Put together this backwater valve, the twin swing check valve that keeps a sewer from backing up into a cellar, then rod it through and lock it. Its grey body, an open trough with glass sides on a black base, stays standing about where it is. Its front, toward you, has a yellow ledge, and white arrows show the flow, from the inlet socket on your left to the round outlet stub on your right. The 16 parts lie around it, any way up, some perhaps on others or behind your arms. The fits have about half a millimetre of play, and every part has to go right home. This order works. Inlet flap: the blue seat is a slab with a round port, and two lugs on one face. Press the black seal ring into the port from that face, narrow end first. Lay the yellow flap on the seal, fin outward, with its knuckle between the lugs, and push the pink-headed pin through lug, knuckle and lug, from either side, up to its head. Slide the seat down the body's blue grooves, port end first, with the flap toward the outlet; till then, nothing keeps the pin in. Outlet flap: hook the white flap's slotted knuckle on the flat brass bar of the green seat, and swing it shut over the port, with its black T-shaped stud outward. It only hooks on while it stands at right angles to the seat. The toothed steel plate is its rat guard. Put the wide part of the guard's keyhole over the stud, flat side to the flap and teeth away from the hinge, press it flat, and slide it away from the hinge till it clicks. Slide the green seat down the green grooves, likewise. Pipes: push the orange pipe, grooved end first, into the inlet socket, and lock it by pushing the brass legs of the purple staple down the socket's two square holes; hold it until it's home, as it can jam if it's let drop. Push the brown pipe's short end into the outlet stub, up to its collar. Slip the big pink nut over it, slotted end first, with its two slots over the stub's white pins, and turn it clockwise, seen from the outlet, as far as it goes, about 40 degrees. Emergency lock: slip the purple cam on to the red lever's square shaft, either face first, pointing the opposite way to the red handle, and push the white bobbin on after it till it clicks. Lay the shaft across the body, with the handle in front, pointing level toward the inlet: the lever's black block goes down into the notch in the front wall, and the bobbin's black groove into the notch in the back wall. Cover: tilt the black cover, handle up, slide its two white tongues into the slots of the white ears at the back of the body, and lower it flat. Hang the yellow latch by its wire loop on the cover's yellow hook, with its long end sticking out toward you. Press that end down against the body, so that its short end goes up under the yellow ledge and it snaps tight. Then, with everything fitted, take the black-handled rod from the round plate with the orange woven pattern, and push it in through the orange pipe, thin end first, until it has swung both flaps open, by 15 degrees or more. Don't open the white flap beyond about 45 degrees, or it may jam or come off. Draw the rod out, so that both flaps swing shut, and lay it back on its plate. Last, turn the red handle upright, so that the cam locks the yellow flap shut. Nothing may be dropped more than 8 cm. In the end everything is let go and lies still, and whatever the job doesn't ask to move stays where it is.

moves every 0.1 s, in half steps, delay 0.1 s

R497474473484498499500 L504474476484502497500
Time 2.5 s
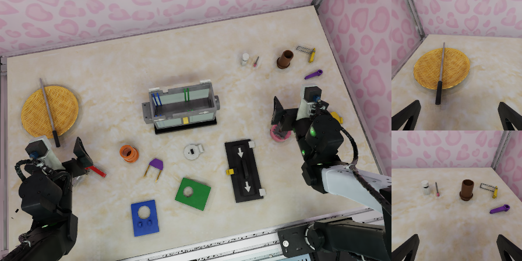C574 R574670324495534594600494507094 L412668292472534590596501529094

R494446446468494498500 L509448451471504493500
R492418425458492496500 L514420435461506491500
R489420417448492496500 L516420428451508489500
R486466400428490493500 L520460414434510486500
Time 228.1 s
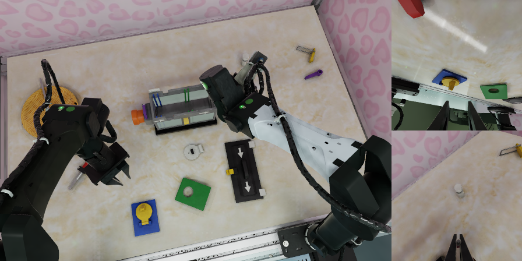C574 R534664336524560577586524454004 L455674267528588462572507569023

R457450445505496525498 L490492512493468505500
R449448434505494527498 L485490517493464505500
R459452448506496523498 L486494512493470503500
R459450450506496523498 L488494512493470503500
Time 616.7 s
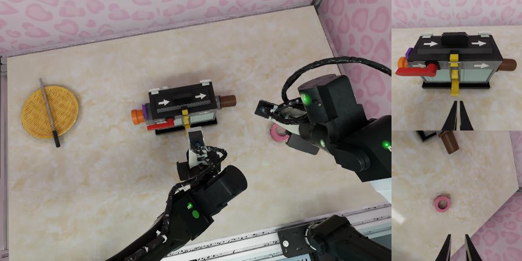C574 R561640297499588548532454583017 L501661293484545588599502517003

L491524529482502499500
L502518523486502497500
L504514523488502498500
L502510523490502498500
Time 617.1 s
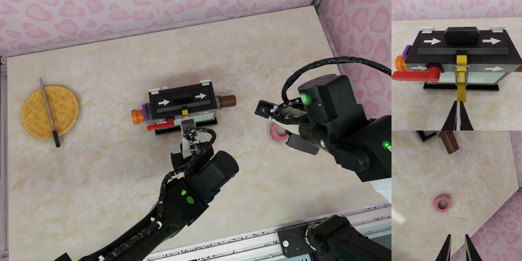C574 R561640297499588548532454583017 L499665297484551584598502518003

L500508524492502499500
L500508522492502501500
L502506523492502499500
L503506525492502499500
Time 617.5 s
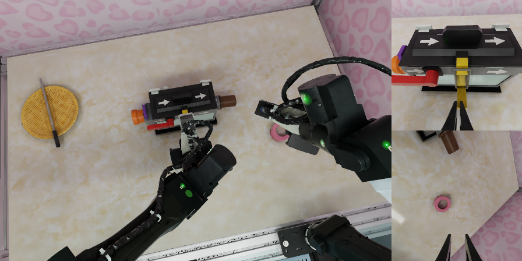C574 R561640297499588548532454583017 L498666299484553583598502517003

L503504519494502499500
L502504513
L502502509
L502500509
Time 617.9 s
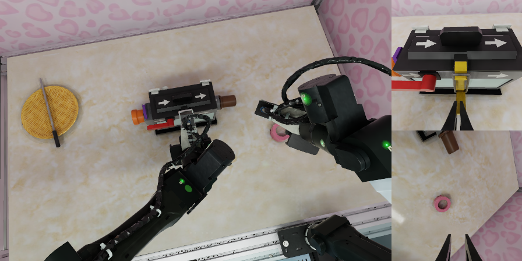C574 R561640297499588548532454583017 L498666301485555582599502517003

L502500509
L502500509
L501500506
hold
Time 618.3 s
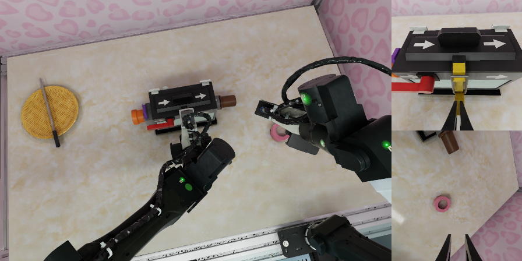C574 R561640297499588548532454583017 L498666302485555582599502516003

hold
hold
hold
hold
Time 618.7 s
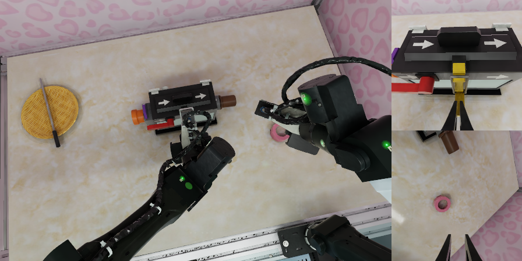C574 R561640297499588548532454583017 L498667302485556581599503516003

hold
L499508504
L499516506
L499522508
L501524508
L504518501
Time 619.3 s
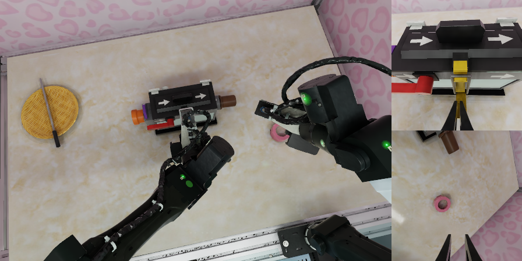C574 R561640297499588548532454583017 L498669302484557581599504517003

L507514493
L505516487
L504520480
L500526480
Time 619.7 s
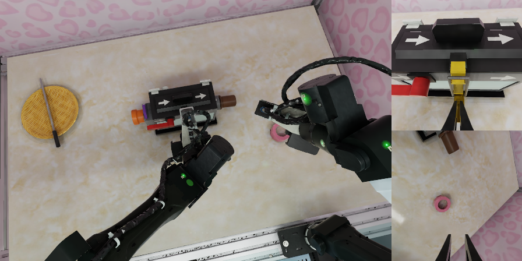C574 R561640297499588548532454583017 L498670303485556581599503517003

L502528478
L504528480
L502530480504498499500
L499530484508498499500
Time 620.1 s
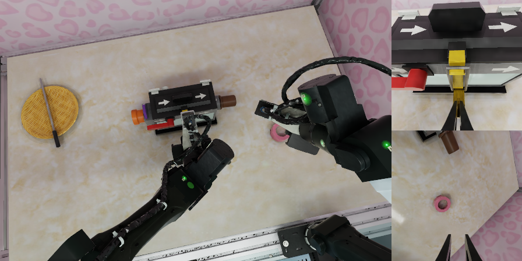C574 R561640297499588548532454583017 L499673302485557581599503516003

L497532485512496500500
L496528489516496503500
L496528491516496503500
L493530495516498503500
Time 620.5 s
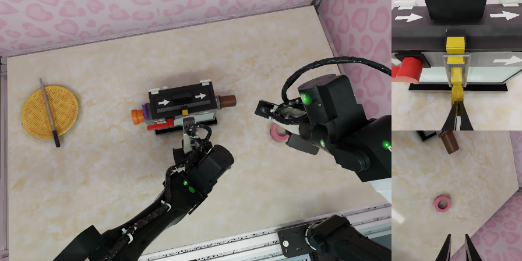C574 R561640297499588548532454583017 L499676301485553584599502516003

L493532497513498505500
L490536500513500505500
L489534502513500506500
L489530506513500505500
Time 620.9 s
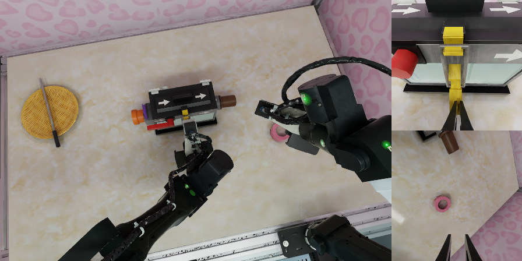C574 R561640297499588548532454583017 L500679302485547587599501517003

L486524510513498505500
L481520513513496505500
L479514516513496505500
L477508516513494505500
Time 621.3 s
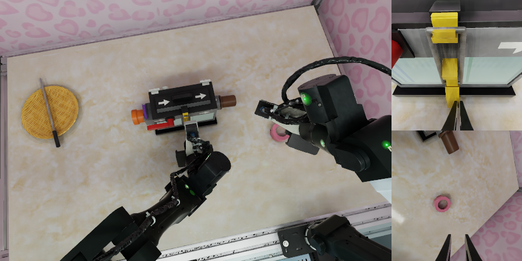C574 R561640297499588548532454583017 L500683304485542589599501515003

L477502516516494503500
L478500508512494502500
L480496507514494503500
L484494507514494503500
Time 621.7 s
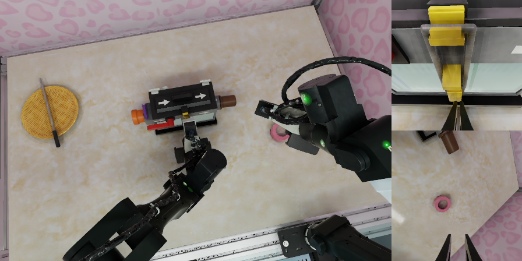C574 R561640297499588548532454583017 L499684307485538591599501516003

L484494509514494501500
L483492513514494501500
L483490513513494498500
L483490513511494496500
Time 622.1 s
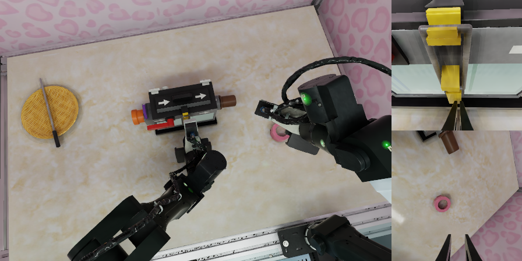C574 R561640297499588548532454583017 L499684307484535592599503516003

L483490513509496496500
L483490513509496494500
L483490513509496494500
L483490513509494494500
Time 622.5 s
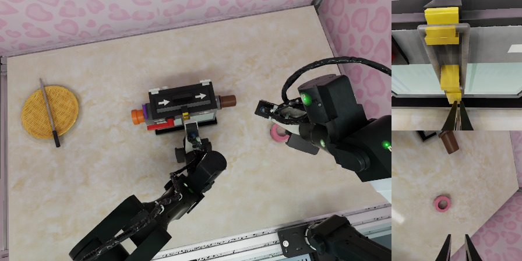C574 R561640297499588548532454583017 L499684307483534593599504516003

L483490513509494494500
L483490513509494494500
L483490513509494494500
L483490513509494494500
L483490513509494494500
L483490513507496493500
L483490513507496493500
L483490513507496493500
L483490513507496493500
L487492504507496495500
L491492494505498495500
L495490483
L497488471503500496500
